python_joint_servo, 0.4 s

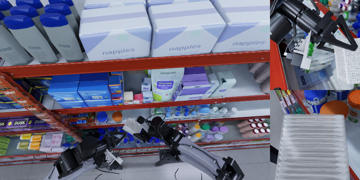R joints 44 43 18 -10 -21 -1, 146 1 123, 30 79 -54, 86 -46 -19, 69. L joints -58 10 42 -55 6 98, 75 86 250, 39 -82 -42, -10 41 -91, 81. Camera -84 11 980, 51 -1 -86, -6 -100 -2
right.servo_j([0.760, 0.752, 0.320, -0.171, -0.361, -0.018])
right.gripper.move(0.069)
left.servo_j([-1.018, 0.177, 0.728, -0.968, 0.113, 1.706])
left.gripper.move(0.081)

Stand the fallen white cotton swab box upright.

right.servo_j([0.734, 0.578, 0.431, -0.446, -0.563, -0.050])
right.gripper.move(0.064)
left.servo_j([-0.996, 0.192, 0.752, -0.986, 0.154, 1.696])
left.gripper.move(0.082)
